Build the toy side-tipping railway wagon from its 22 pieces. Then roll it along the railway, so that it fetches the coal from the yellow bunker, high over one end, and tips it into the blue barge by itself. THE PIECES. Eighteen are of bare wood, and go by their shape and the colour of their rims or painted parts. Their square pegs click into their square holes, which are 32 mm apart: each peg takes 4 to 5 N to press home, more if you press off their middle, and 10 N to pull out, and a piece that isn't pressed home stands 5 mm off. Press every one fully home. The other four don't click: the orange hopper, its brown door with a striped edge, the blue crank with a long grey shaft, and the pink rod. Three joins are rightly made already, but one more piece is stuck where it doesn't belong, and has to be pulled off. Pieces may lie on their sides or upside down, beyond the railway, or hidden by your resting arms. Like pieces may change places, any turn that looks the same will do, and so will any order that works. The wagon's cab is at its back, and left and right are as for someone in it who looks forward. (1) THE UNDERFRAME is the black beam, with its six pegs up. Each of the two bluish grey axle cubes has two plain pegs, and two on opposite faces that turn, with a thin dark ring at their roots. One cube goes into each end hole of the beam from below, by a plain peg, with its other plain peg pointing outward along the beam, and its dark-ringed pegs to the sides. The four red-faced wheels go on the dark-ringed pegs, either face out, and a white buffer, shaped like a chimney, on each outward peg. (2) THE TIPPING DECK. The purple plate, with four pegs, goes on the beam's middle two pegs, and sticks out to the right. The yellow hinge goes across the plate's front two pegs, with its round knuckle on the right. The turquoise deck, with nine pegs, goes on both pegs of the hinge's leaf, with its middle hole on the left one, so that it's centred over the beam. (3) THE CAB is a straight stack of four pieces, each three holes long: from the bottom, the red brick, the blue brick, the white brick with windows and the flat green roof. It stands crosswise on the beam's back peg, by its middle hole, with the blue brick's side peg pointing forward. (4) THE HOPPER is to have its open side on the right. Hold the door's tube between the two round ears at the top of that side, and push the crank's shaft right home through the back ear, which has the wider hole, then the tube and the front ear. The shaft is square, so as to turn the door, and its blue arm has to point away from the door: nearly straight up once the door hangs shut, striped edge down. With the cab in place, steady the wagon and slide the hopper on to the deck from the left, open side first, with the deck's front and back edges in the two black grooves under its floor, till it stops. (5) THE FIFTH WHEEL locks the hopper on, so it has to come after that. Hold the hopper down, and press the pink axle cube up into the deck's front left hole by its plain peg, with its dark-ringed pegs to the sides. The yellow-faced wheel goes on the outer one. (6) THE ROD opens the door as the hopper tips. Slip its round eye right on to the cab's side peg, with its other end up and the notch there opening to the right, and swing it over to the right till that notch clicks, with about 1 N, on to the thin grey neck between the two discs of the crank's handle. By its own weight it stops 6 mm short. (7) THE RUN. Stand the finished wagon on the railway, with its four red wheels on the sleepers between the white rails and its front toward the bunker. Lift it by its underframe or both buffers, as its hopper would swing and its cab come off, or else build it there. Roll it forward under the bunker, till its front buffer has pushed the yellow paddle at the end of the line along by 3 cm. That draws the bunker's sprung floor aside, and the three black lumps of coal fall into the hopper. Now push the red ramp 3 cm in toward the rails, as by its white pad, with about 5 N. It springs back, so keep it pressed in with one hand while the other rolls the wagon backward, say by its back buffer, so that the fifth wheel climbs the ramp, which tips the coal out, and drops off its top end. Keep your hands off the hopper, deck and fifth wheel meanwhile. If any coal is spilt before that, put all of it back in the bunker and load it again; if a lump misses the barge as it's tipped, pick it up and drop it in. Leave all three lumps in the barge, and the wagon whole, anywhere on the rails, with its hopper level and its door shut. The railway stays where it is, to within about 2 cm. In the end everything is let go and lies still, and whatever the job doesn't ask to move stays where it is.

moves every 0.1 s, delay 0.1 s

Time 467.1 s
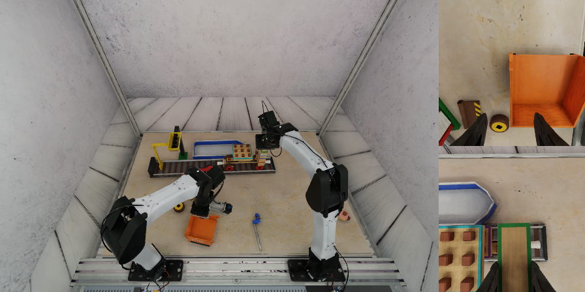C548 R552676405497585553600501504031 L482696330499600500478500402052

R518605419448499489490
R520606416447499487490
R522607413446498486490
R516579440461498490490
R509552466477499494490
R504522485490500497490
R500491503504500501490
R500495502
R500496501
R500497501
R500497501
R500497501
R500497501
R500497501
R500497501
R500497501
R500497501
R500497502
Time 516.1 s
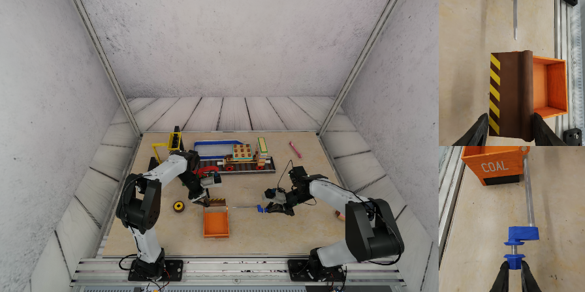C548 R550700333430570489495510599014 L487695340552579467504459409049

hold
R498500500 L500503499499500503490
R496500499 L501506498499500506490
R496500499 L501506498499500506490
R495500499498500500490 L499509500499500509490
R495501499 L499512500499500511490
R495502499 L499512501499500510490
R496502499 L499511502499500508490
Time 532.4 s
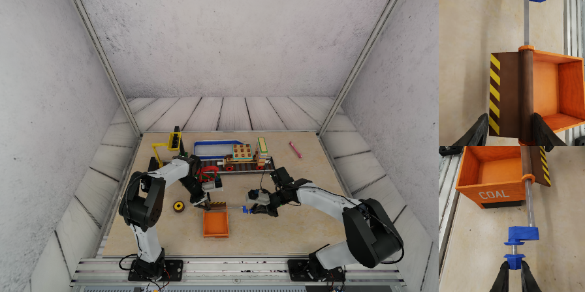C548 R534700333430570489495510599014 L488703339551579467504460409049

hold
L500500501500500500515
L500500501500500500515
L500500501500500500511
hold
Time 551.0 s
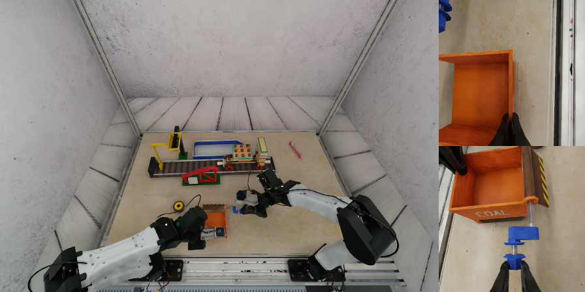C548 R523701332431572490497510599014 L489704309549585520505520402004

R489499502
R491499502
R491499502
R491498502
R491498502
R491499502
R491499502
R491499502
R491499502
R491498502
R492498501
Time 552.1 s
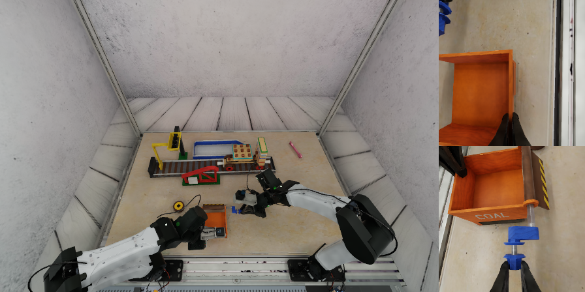C548 R521701332431572490496510599014 L489704309549585520505520402004

R495498501
R496498501
R496498501
R496498501
R497498501
R497498501
R497498501
R497498501
R497498501
R497498501
R497498501
R498498501
R498498501
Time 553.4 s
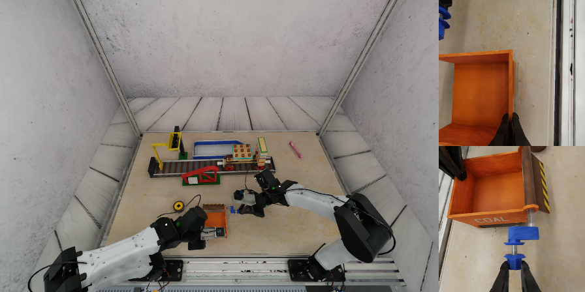C548 R520701332431571490496510599014 L489704309549585520505520402004

R499499501
R499498501
R497497501501499500490
R494495502501498500490
R494495502
R495494502501497499490
R495493502501497499490
R496493502502498499490
R498494502
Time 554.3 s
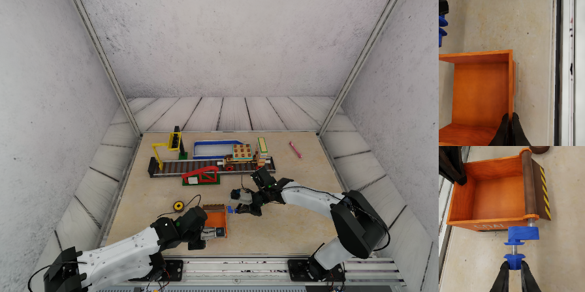C548 R517700333432573488494511599014 L489704309549585520505520402004

R500494502
R501494502
R501494502
R501494502
R501494503
R501494502
R501495502
R501495502
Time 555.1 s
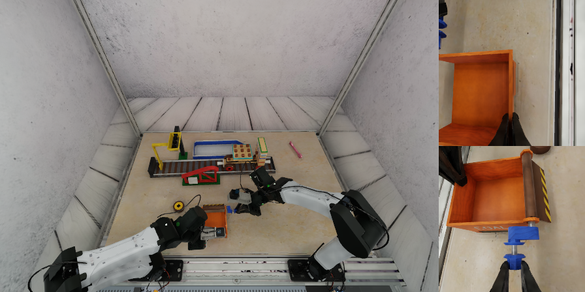C548 R517700333433573488494511599014 L489704309549585520504520402004

R501495502
R501495502
R501495502
R501495502
R501495502
R501495502
R500495502
R500496501
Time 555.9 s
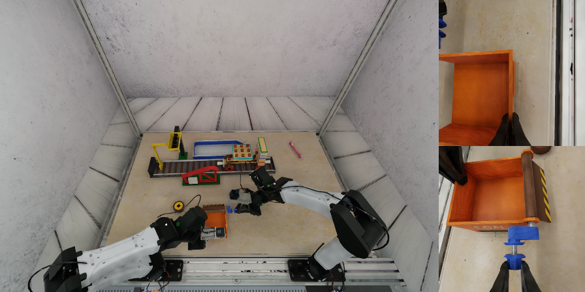C548 R517700333433573488493510599014 L489704309549585520504521402004

R499496500
R499496501
R499496501
R499496501
R499496501
R499496501
R499496501
R499496500
R496496500
R493495500
R492495501501501501490
R490494501
R489494501501502501490
R488494501
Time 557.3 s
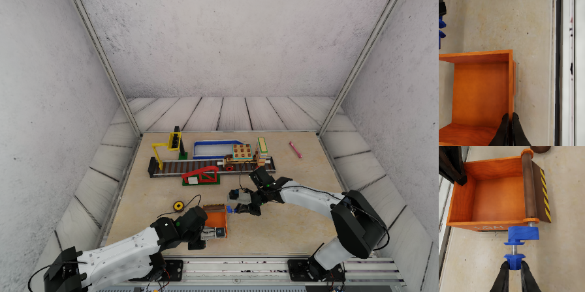C548 R517699333434574488493510599014 L489704309549585520504520402004

R492499501501502500490
R495503500500503498490
R495502495498502499490
R494502491496500500490
R491497492497499502490
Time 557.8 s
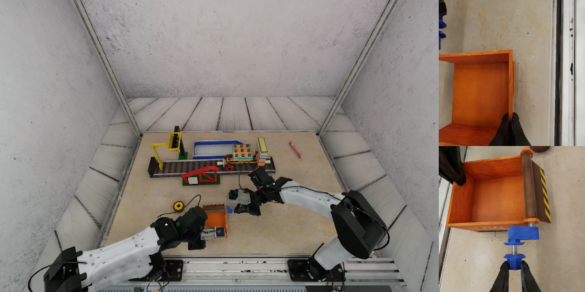C548 R517699333435575489494510599014 L489704309549585520504520402004

R489493493498498504490
R486489498501499506490
R484485504504499507490
R485486508505501507490
R486486513507502506490
R488491512506503504490
R491496511505503502490
R493498507503503501490
R494500504501502500490
R495502502
R496503500500502499490
R494500501500502500490
R492498501501501502490
R491495502501501503490
R490494502501501503490
R490494502501501503490
R490494502501501503490
R490494502501501503490
R490494502501500503490
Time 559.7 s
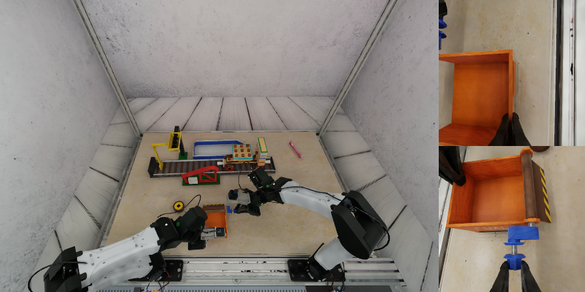C548 R517699332435575489495510599014 L489704309549585520505520402004

R490494502502500503490
R490495502502500503490
R490494502502500503490
R490494502501500504490
R489494503502500503490 L502500500
R488494503502500503490 L502500500500502499497
R487494503502500503490 L503499500
R485493503502500503490 L504499500
R488497507502502501490 L504499499
R491500510503503500490 L504499500
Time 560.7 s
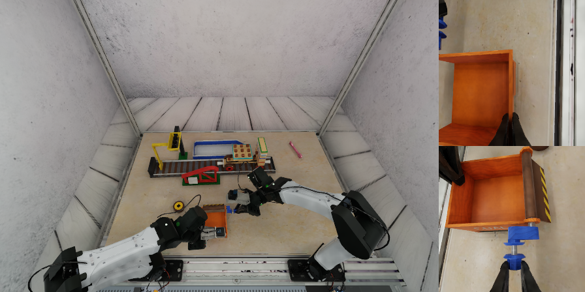C548 R516699333436576489495509599014 L489704309549585520505520402004

R492502502499502500490 L504499500
R493505495496501499490 L504499500
R491502491495499501490 L504498500
R489498489495498503490 L504499499
R485492493497497506490 L504499500
R481486497499497509490 L504499500
R480484505503498509490 L504499500
R478481512506500510490 L504499500
R481484515506501509490 L504499500
R483487518507503507490 L504499500
R485491515506503505490 L504499500
R487494513504503504490 L504499500
R489497511503503503490 L504499500
R490499510503503502490 L504499500
R490499509502503502490 L504499499
R489497507502502503490 L504499499
R487495505501501504490 L504499500
R486493504501500505490 L504499500
R486493503501500505490 L504499500
R486493503501500505490 L504499500
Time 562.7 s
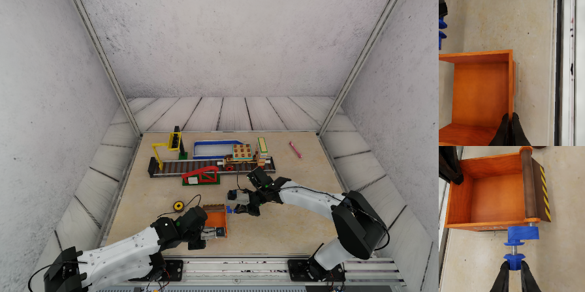C548 R516700332437577490496509599014 L489704309548585520505520402004

R486493503501500505490 L504499499
R486493503501500505490 L504498499
R486493503501500505490 L504499500
R486493503501500505490 L504499500
R486493504501500505490 L504499500
R486493504501500505490 L504499499
R486493503501500505490 L504498499
R486494503501500504490 L504498500501502498497
R487495503501500503490 L504498500501503498497
R487496502 L505498499501503498497
R488497502501501501490 L505498499501503498497
R493504499499502499490 L505498499501503498497
R498511496497502496490 L505498500501503498497
R496509490494500497490 L505498500501503498497
R494506484492499499490 L505498499501503498497
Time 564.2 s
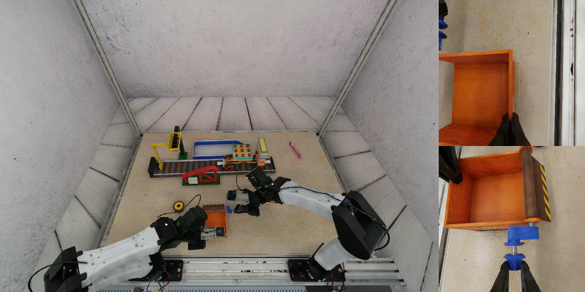C548 R516700332438578490496509600014 L489704309548585520505520402004

R489500488494498502490 L505498499501503498497
R485493491496497506490 L505498500501503498497
R481488499500498508490 L505498500501502498497
R478483508504499510490 L505498500501502498497
R480484514506501509490 L505498500501502498497
R482486520508503507490 L505498500501502498497
R486494516506504504490 L505498500501502498497
R491501513504504501490 L505498500501502498497
R493504507501503500490 L505498500501502498497
R495507502499503499490 L505498500501503498497
R497509498497502498490 L505498500501503498497
R497510496496502497490 L505498499501503498497
R495508497497502499490 L505498499501503498497
R493505499498501500490 L505498500501503498497
R492503500498501501490 L505498500501502498497
R490500501499501502490 L505498499501503498497
R489498501500501503490 L505498500501503498497
R488497502500501504490 L505498500501502498497
R488497502500501504490 L505498499501503498497
R488497502500501504490 L505498499501503498497
R488497502500501504490 L505498500501503498497
R488497502500500504490 L505498500501503498497
R488497502500500504490 L505498500501503498497
R488497502500500504490 L505498499501503498497
R488497502500501504490 L505498499501503498497
R488497502500500504490 L505498500501502498497
R488497502500500503490 L505498500501503498497
R488497502 L505498500501503498497
R488497502501500502490 L506497499501503498497
R488497502 L506498499501503498497
R482488506503500506490 L505498500501503498497
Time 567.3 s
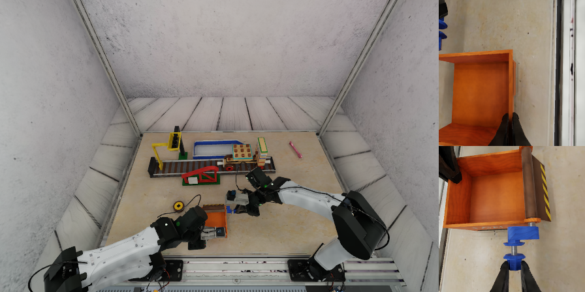C548 R516700332439579491496509600014 L489704309548585520505520402004

R477480510505499510490 L505498500501503498497
R479482516507501508490 L506497499501503498497
R482485522509504507490 L506497499501503498497
R487494518507504503490 L505498500501503498497
R493503514504505500490 L506498499501503498497
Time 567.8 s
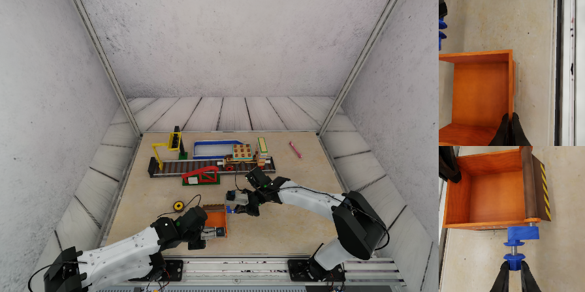C548 R516699332440580491496508600014 L489704309548585520505520402004

R496508503499503498490 L506497499501503498497
R500513493495502496490 L506498499501503498497
R497510487493499497490 L506498499501503498497
R495507481491497499490 L506498499501503498497
R489499486493497503490 L506497499501503498497
R483491490496496507490 L506497499501503498497
R481487498500497509490 L506497499501503497497
R479484504503498510490 L506497500501502497497
R477481509505499511490 L506498499500502498497
R477481510505499511490 L506498499500502498497
R479484508504499510490 L506497500501502497497
R481487507503499508490 L506497500501502497497
R482489506503500507490 L506498499500502497497
R484492505502500506490 L506497499501502497497
R486494504501500505490 L506498499501503498497
R487496503500500504490 L506498500501502498497
R488497502500500504490 L506498500500502497497
R488497502500500504490 L506497499500502497497
R488497502500500504490 L506497499501503497497
R488497502500500504490 L506498499501503498497
R488497502500500504490 L506498499500502498497
R488497502500500504490 L506497499501502497497
R488497502500500504490 L506498499500502497497
R488497502500500504490 L506498499500502498497
R488497502500500504490 L506497499501502497497
R488497503500500504490 L506497499501503497497
R488498503501500503490 L506497499501503497497
R488497503501500503490 L506497499501503497497
R488498503 L506497499501503497497
R494506499498501499490 L506497499501503497497
R500514495496501495490 L506497499501503497497
R498512488494499496490 L506497499501503497497
R496508481491497498490 L506497499501503497497
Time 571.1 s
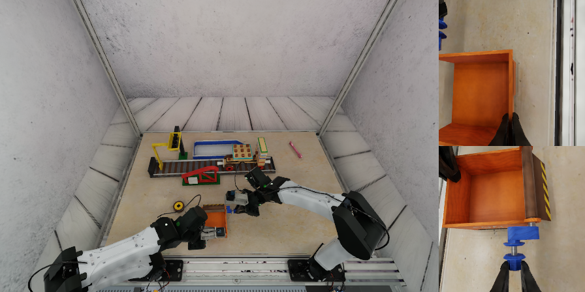C548 R516699332441580491496508600014 L489704309548585520505520402004

R490500485493496503490 L506497499501503497497
R483492490496495507490 L506497499500502497497
R479486501501497509490 L506497499500502497497
R476480511506498512490 L506497500500502497497
R478482519508501510490 L506497500500502497497
R480485525511503508490 L506497500500502497497
R486494521508504504490 L506497499500502497497
R492503517505504500490 L506497499500502497497
R495507509502503499490 L506497499500502497497
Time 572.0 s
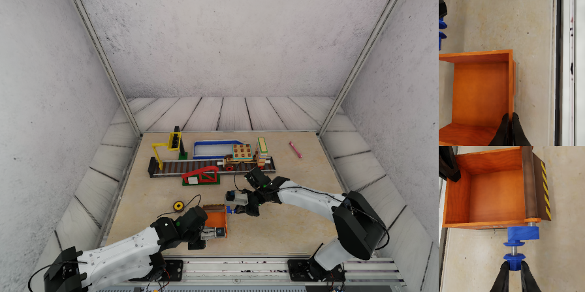C548 R517699332442581492496508600014 L489704309548585520504521402004

R497510502499502498490 L506497500500502497497
R499513497497501497490 L506497500501502497497
R500514495496501496490 L506497499500502497497
R497510497497501498490 L506497499500502497497
R495508498497501499490 L506497499500502497497
R494506500498501500490 L506497499501502497497
R492503501499500501490 L506497499501502497497
R490501502499500502490 L506497499500502497497
R488499503500500504490 L506497500500502497497
R487497503500500504490 L506497499500502497497
R487497503500500504490 L506497499500502497497
R487498503500500504490 L506497499501502497497
R487498503500500504490 L506497499501502497497
R487498503500500504490 L506497500501502497497
R487498503500500504490 L506497499500502497497
R487498503500500504490 L506497499500502497497
R488498503500500504490 L506497499501502497497
R487498503500500504490 L506497499500502497497
R487498503501500504490 L506497500500502497497
R487497503501500503490 L506497499501503497497
R487498504 L506497499501503497497
R487498504501500502490 L507497499501503497497
R493506496497500498490 L507497499501503497497
R500514489493500494490 L506497499501503497497
R496509485493498498490 L506497499501503497497
R491503482492496501490 L507497499501503497497
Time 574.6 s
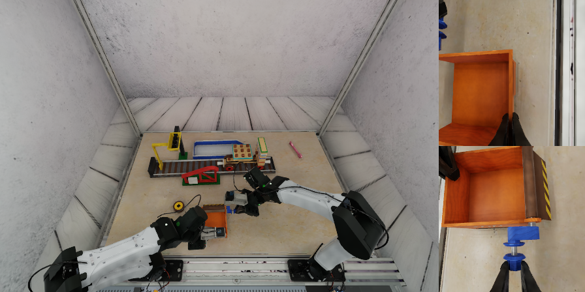C548 R517699332443582492496508600014 L489704309548585520504521402004

R485495489496496505490 L507497499501502497497
R479487497500496509490 L506497500500502497497
R477483508504498510490 L506497500500502497497
R475479519509500511490 L507497499500502497497
R479485522509502509490 L507497500500502497497
R483490526510504506490 L506497500500502497497
R489499518506504502490 L507497500500502497497
R495508511502504499490 L506497499500502497497
R495508511502504499490 L507497499500502497497
R497510501499502498490 L506497499500502497497
R498512494496501497490 L507497499500502497497
R499514489493500496490 L507497500500502497497
R497510492495500498490 L506497500500502497497
R495508495496500499490 L507497500500502497497
R493506497497500500490 L507497499500502497497
R492504498498500501490 L507497499500502497497
R490502500499500502490 L506497500500502497497
R489500502500500503490 L507497500500502497497
R487498503500500504490 L507497499501502497497
R487498504501500504490 L507497499500502497497
R487498504501500504490 L506497500500502497497
R487498504501500504490 L506497500500502497497
R487498504500500504490 L507497499500502497497
R487498504500500504490 L507497499500502497497
R487498504500500504490 L506497500500502497497
R487498504501500504490 L506497500500502497497
R487498504501500504490 L507497499500503497497
R487498504501500504490 L507497499500502497497
R487498504501500504490 L507497499500502497497
R487497504501500504490 L507497499500503497497
R487497503501500503490 L507497500501503497497
R487497503 L507497499501503497497
R489500493497498502490 L507497499501503497497
R490502482492496501490 L507497499500503497497
R484494490496496505490 L507497500500503497497
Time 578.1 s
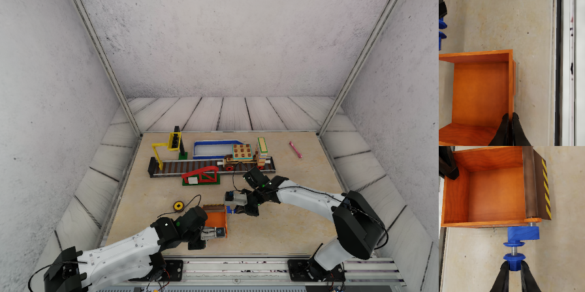C548 R517699332444583492496507600014 L489704309548585520504521402004

R478485499500496509490 L507497500500502497497
R476482510505498510490 L507497500500502497497
R475480521510501511490 L507497500500502497497
R479486523510502508490 L507497500500502497497
R484492526510504505490 L507497500500502497497
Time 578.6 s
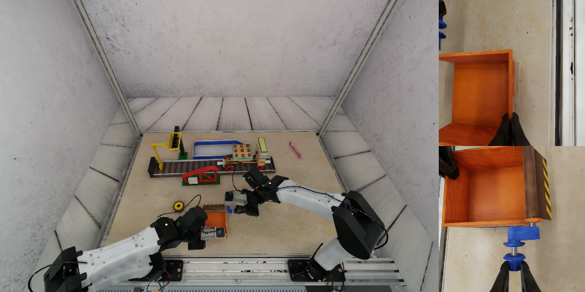C548 R517699332445583492497508600014 L489704309548585520504521402004

R490501517506504502490 L507497499500502497497
R495509508502503498490 L507497499500502497497
R497512497497501497490 L507497499500502497497
R498513488493499497490 L507497499500502497497
R499513487493499497490 L507497499500502497497
R494508485492498500490 L507497499500502497497
R491503483492496502490 L507497499500502497497
R490502483492496503490 L507497499500502497497
R489501487494497503490 L507497499500502497497
R489501491495498503490 L507497499500502497497
R488500494497498504490 L507497499500502497497
R488499497498499504490 L507497499500502497497
R487499500499499504490 L507497499500502497497
R486498502500500504490 L507497499500502497497
R486498504501500505490 L507497499500502497497
R486498504501500505490 L507497499500502497497
R486498504501500505490 L507497499500502497497
R486498504501500505490 L507497499500502497497
R486498504501500505490 L507497499500502497497
R486498504501500505490 L507497499500502497497
R486498504501500505490 L507497499500502497497
R486498504501500505490 L507497499500502497497
R486498504501500505490 L507497499500502497497
R486497503501500504490 L507497499500502497497
R486497502501500503490 L507497499500502496497
R486496502 L507496499500502496497
R486496501 L507496499500502496497
R492503500499501499490 L507497499500502496497
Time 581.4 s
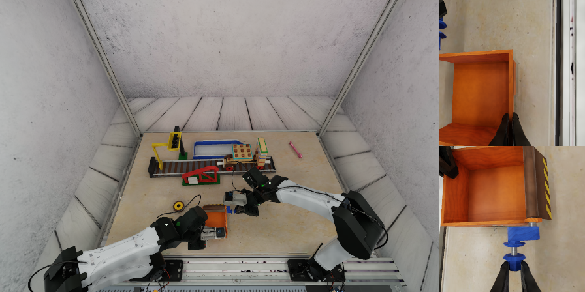C548 R517699332446584492497507600014 L489704309548585520504521402004

R498511498498503495490 L507496499500502496497
R497510489494500496490 L507496499500502496497
R497508480490498498490 L507496499500502496497
R491501482492497502490 L507496499500502496497
R484494485494496506490 L507496499500502496497
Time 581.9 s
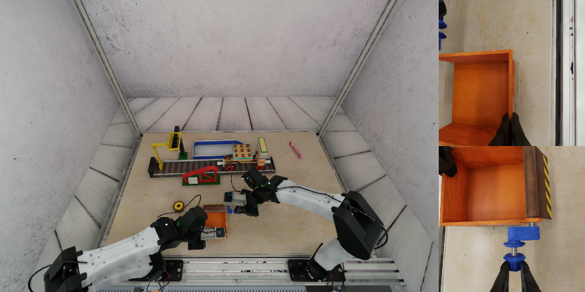C548 R517699332447585493497506600014 L489704309548585520503521402004

R480487495498497509490 L507496499500502496497
R475480506503498512490 L507496499500502496497
R476480514507500512490 L507496499500502496497
R477480523510502511490 L507497499500502496497
R482489521508504507490 L507496499500502496497
R488497519506505503490 L507496499500502496497
R491501512503504501490 L507496499500502496497
R494505506501503500490 L507497499500502496497
R496508501499502499490 L507496499500502496497
R498510498497502498490 L507496499500502496497
R495507499498502499490 L507496499500502496497
R493505500498501501490 L507496499500502496497
R491502500 L507496499500502496497
R490500501499501503490 L507496499500502496497
R488498501499500504490 L507496499500502496497
R486495502500500505490 L507497499500502496497
R486495502500500505490 L507497499500502496497
R486496502500500505490 L507497499500502496497
R486496502500500505490 L507496499500502496497
R486495502500500505490 L507497499500502496497
R486496502500500505490 L507496499500502496497
R486496502500500505490 L507496499500502496497
R486496502500500505490 L507496499500502496497
R486496502500500505490 L507496499500502496497
R486495502500500505490 L507496499500502496497
R486496502500500505490 L507496499500502496497
R486496502501500504490 L507496499500502496497
R486495501501500503490 L508496499500502496497
R486495501 L508496499500502496497
R492503499500501499490 L508496499500502496497
R498510497498502496490 L508496499500502496497
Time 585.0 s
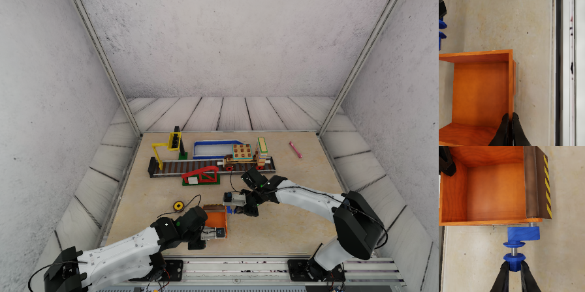C548 R517699332449586494497505600014 L489704309548585520503521402004

R497509489494500497490 L508496499500502496497
R496508480490498498490 L508496499500502496497
R490500482492497502490 L508496499500502496497
R484493485494496506490 L508496499500502496497
R479487496499497509490 L508496500500502496497
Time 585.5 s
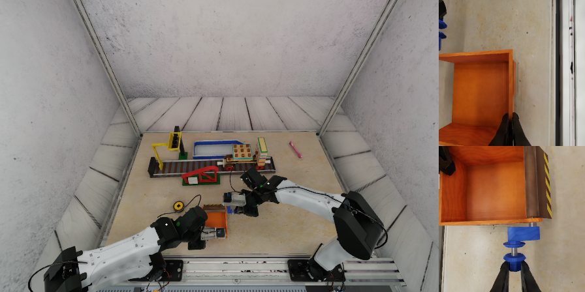C548 R517699332450586494497505600014 L489704309548585520503521402004

R474480506504498512490 L508496500500501496497
R475480515507500512490 L508496500500501496497
R476480523510502511490 L508496500500501496497
R482489521508503507490 L508496499500501496497
R487497519507504503490 L508496500500501496497
R491501511503503501490 L508496500500501496497
R493505505501503500490 L508496500500502496497
R496508501498502499490 L508496499500502496497
R497510497497502498490 L508496499500502496497
R495507498497501500490 L508496499500502496497
R493504499498501501490 L508496499500502496497
R491502500499501502490 L508496499500502496497
R489500501499500503490 L508496499500502496497
R487498501499500504490 L508496499500502496497
R485495502500500505490 L508496499500502496497
R485495502500500506490 L508496499500502496497
R485495502500500506490 L508496499500502496497
R485495502500500506490 L508496500500502496497
R485495502500500505490 L508496499500502496497
R485495502500500505490 L508496499500502496497
R485495502500500506490 L508496499500502496497
R485495502500500506490 L508496499500502496497
R485495502500500506490 L508496499500502496497
R485495502500500506490 L508496499500502496497
R485496502500500505490 L508496499500502496497
R485496502501500504490 L508496499500502496497
R485496502501500504490 L508496499500502496497
R485496502501501503490 L508496499500502496497
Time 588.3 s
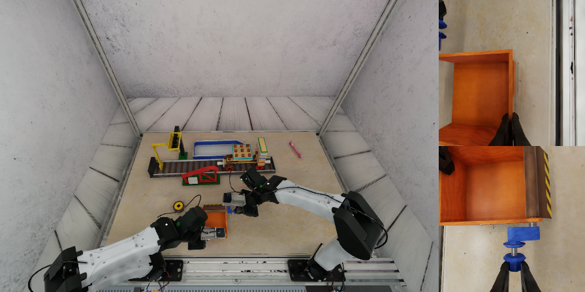C548 R517699332450587495497505600014 L489704309548585520503521402004

R490502504501502500490 L508496499500502496497
R495508505501504497490 L508496499500502496497
R496509495496501498490 L508496499500502496497
R497511484492499497490 L508496499500502496497
R492505483492498501490 L508496499500502496497
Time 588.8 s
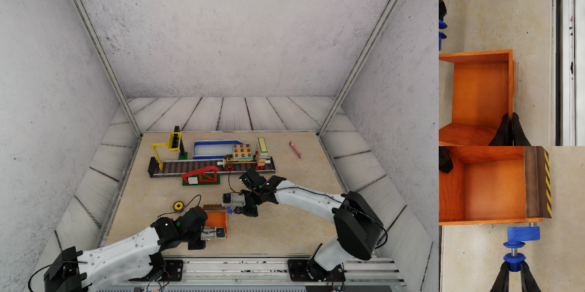C548 R517699332452587496497503600014 L489704309548585520503521402004

R487499482492496504490 L508496499500502496497
R481491491496497508490 L508496500500502496497
R475483500500497511490 L508496499500502496497
R474481510505500512490 L508496499500502496497
R473479520509502512490 L508496499500501496497
R478485522508503509490 L508496499500501496497
R483491523508505506490 L508496500500501496497
R486496517506504504490 L508496500500501496497
R489501512503504502490 L508496499499502496497
R492504508501504501490 L508496499499502496497
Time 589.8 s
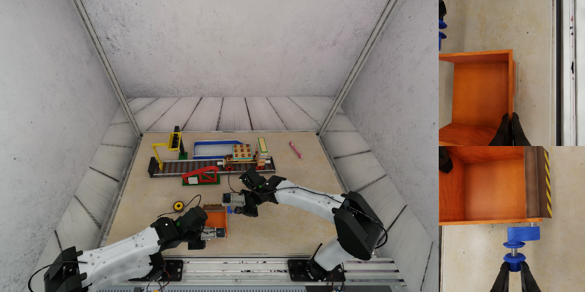C548 R517699332452588496498503600014 L489704310548585520503522402004

R494506506500503500490 L508496499499502496497
R494508504499503500490 L508496499499502496497
R492505504499503501490 L508496499499502496497
R490503503499502502490 L508496499499502496497
R488501503500501503490 L508496499499502496497
R486498502500501505490 L508496499499502496497
R485496502499500506490 L508496499499502496497
R485496502499500506490 L508496499499502496497
R485496502500500506490 L508496499499502496497
R485496502500500506490 L508496499499502496497
R485496502500500506490 L508496499499502496497
R485496502499500506490 L508496499499502496497
R485496502500500506490 L508496499499502496497
R485496502500500506490 L508496499499502496497
R485496502499500506490 L508496499499502496497
R485496502499500506490 L508496499499502496497
R485496502500500505490 L508496499499502496497
R484496503500500505490 L508496499499502496497
R485496503501500504490 L508496499499502496497
R485495504501500504490 L509496499499502496497
R491503498498500500490 L508496499499502496497
R498511493496500496490 L509496499499502496497
R495508487494498498490 L509495499499502496497
R492505482492496501490 L508496499499502496497
R486497487495496505490 L508496499499502496497
R479489493498496509490 L509495499499502496497
R476484504502498511490 L509496499499502496497
R472478515507500513490 L509496499499502496497
R475481521509502511490 L508496499499502496497
R478484526510504509490 L509496499499502496497
R484493521508504505490 L509496499499502496497
R490502515505504501490 L508496499499502496497
R493505506501503500490 L509496499499502496497
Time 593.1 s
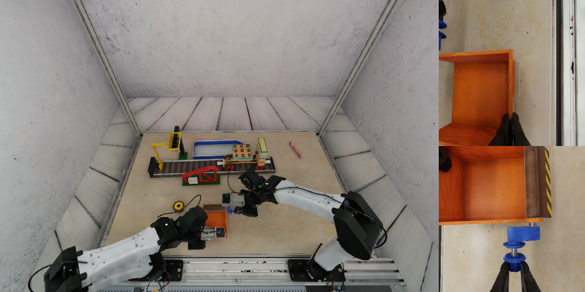C548 R517699332453588496498503600014 L489704310548585520503522402004

R495508500498501499490 L509496499499502496497
R497510494496501498490 L509496499499502496497
R497511493495500498490 L508496499499502496497
R495508495496500499490 L509495499500502496497
R493505497497500501490 L508496499499502496497
R491503499498500502490 L508496499499502496497
R489501500499500503490 L508496499499502496497
R488499501499500504490 L508496499499502496497
R486497503500500505490 L508496499499502496497
R484495504501500506490 L509495499500502495497
R485495504501500506490 L508495499500502496497
R485495504501500506490 L509495499500502496497
R485495504501500506490 L508496499499502496497
R485495504501500506490 L508496499499502496497
R485495504501500506490 L508496499500502496497
R485495504501500506490 L508496499499502496497
R485495504501500506490 L508496499499502496497
R484495504501500506490 L509495499500502496497
R484495503501500505490 L509495499500502495497
R484495503501500504490 L509495499500502495497
R484495502501500504490 L509495499500502495497
R484495502501500503490 L509495499500502495497
R490502493497499500490 L509495499500502495497
R497510484492499497490 L509495499500502495497
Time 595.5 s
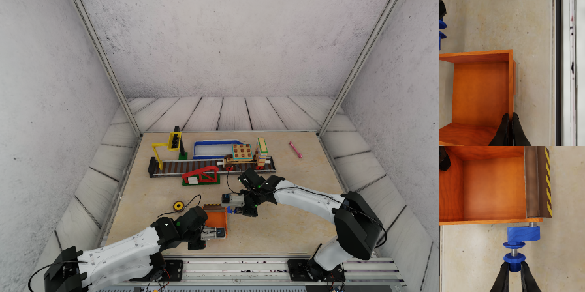C548 R517699332455589497497502600014 L489704310548585520503522402004

R492504483492497500490 L509495499499502495497
R486498482493496504490 L509495499499502495497
R480490491497496508490 L509495499499502495497
R474483500502497511490 L509495499499501495497
R473481511506499512490 L509495499499501495497
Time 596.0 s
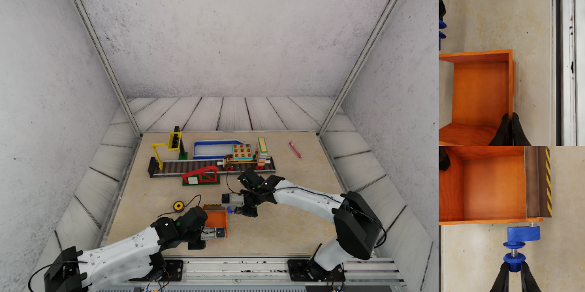C548 R517699332455589497498502600014 L489704310548585520502522402004

R472478521510501512490 L509495499499501495497
R477485522509503509490 L509495499499501495497
R482491523509504506490 L509495499499501495497
R488499513504503503490 L509495498499502495497
R493506504500503500490 L509495498499502495497
R494507504 L509495498499502495497
R495508495496500499490 L509495498499502495497
R496509487493499499490 L509495498499502495497
R496510484492498499490 L509495498499502495497
R494507488494499500490 L509495498499502495497
R491504491495499501490 L509495498499502495497
R490503493496499502490 L509495498499502495497
R488501495497499503490 L509495498499502495497
R487499497498499504490 L509495498499501495497
R486498499499499505490 L509495498499501495497
R484496501500500506490 L509495498499501495497
R484495502501500506490 L509495498499501495497
R484495502501500506490 L509495498499501495497
R484496502500500506490 L509495498499501495497
R484495502500500506490 L509495498499502495497
R484495502500500506490 L509495498499501495497
R484496502500499506490 L509496498499502495497
R484496502500500506490 L509495498499502495497
R484495502500500506490 L509495498499501495497
R484495502500499506490 L509495498499501495497
R483495502501500505490 L509495498499502495497
R483495502501500504490 L509495498499502495497
R483495502501501504490 L509495498499502495497
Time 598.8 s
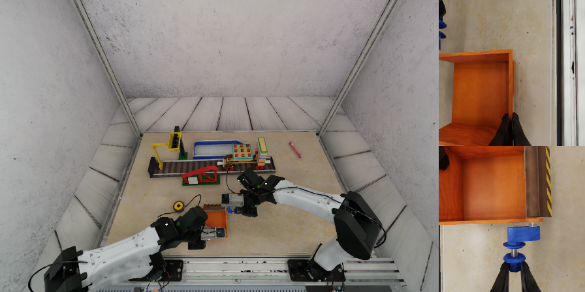C548 R517699332456590498498502600014 L489704310548585520502522402004

R483495501501501503490 L509495498499502495497
R489501502500503500490 L509495498499502495497
R494507502499504498490 L509495498499502495497
R494508492495501498490 L509495498499501495497
R495508482491499499490 L509495498499501495497
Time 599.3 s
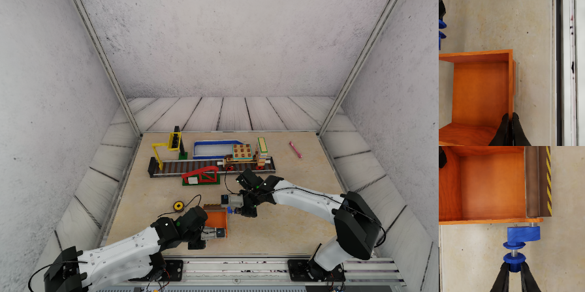C548 R517699332458591499498500600014 L489704310548585520502522402004

R490502483492498502490 L509495498499501495497
R484496483493496506490 L509495498499501495497
R478489493497497509490 L509495498499501495497
R472482502501498512490 L509495498499501495497
R472480512505500513490 L509495498499501495497
R472478521509503513490 L509495498499501495497
R477485522508504510490 L509495499499501495497
R482492522508505507490 L509495499499501495497
R486497515505504504490 L509495499499501495497
R488500510503504503490 L509495498499501495497
R491503506501503501490 L509495498499501495497
R492506503499503500490 L509495499499501495497
R493507503499503500490 L509495498499501495497
R491504502499502502490 L509495498499501495497
R489502502499502503490 L509495498499501495497
R487499502500501504490 L509495498499501495497
R485497502500501505490 L509495498499501495497
R483495502500501506490 L509495498499501495497
R482495502500500507490 L509495498499501495497
R483495502500500507490 L509495499499501495497
R483495502500500507490 L509495498499501495497
R483495502500500507490 L509495498499501495497
R483495502500500507490 L509495499499501495497
R483495502500500507490 L509495498499501495497
R483495502500500507490 L509495498499501495497
R483495502500500507490 L509495499499501495497
R483495502500500507490 L509495498499501495497
R483494502500500506490 L509495498499501495497
R483494502501500505490 L509495498499501495497
R483494502501499504490 L509495498499501495497
R483494502502499504490 L509495498499501495497
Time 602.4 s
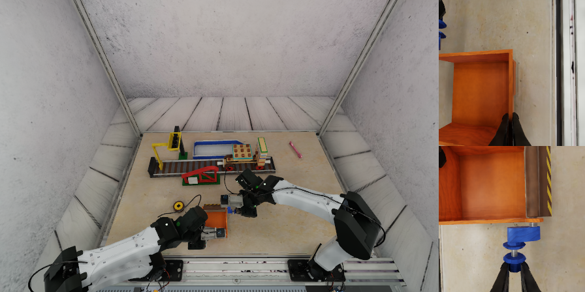C548 R517699332459591499498500600014 L489704310548585520502522403004

R486497507503501502490 L510495499499501495497
R490501513505503501490 L510495498499501495497
R493505501499501500490 L510495498499502495497
R496509489494499498490 L509495498499502495497
R493506484493497500490 L510495498499502495497
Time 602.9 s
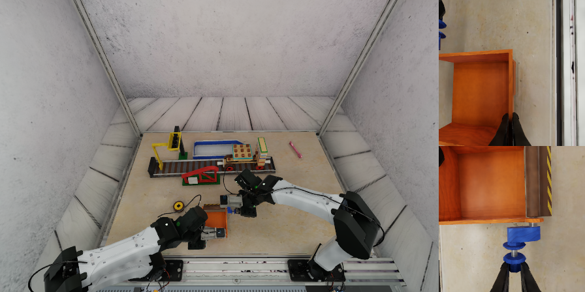C548 R517699332461592500498499600014 L489704310548585520502522403004

R490502480491496502490 L510495498499502495497
R484495486495496506490 L510495498499502495497
R477487492498496510490 L510495498499502495497
R474483503503497512490 L510495498499501495497
R471478514507499514490 L510495498499501495497
R474481519509501512490 L509495498499501495497
R477484524510503510490 L510495499499501495497
R481490520508503507490 L510495498499501495497
R484493517506503506490 L510495498499501495497
R487497514505503504490 L510495498499501495497
R488499512504503503490 L509495498499501495497
R489501512504503503490 L510495498499502495497
R488499509503502504490 L510495498499502495497
R486498507502501505490 L510495498499502495497
R485496505501500505490 L510495498499502495497
R484495502501499506490 L510495498499502495497
R483494502500499506490 L510495498499502495497
R483494502501499506490 L510495498499502495497
R483494502501499507490 L510495498499502495497
R483494502501499507490 L510495498499502495497
R483494502500499506490 L510495498499502495497
R483494502501499506490 L510495498499502495497
R483494502501499507490 L510495498499502495497
R483494502501499507490 L510495498499502495497
R483494502501499507490 L510495498499502495497
R483495502501499506490 L510495498499502495497
R484495502501500505490 L510495498499502495497
R484495502502500504490 L510495498499502495497
R484495502502500503490 L510495498499502495497
